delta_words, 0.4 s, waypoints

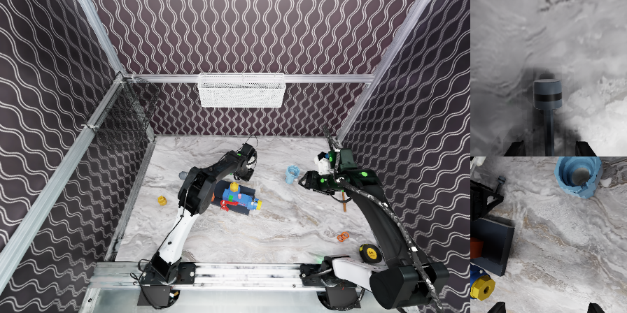R 279 670 385, -32 85 42, 92 38 -7, 55. L 47 874 554, 18 94 28, 84 0 -54, 36. Camera 890, 0 79 62, 100 0 0

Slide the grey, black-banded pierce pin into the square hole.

R right 0 open 2 L right 1 down 1 away 2 tipaway 1 close 1
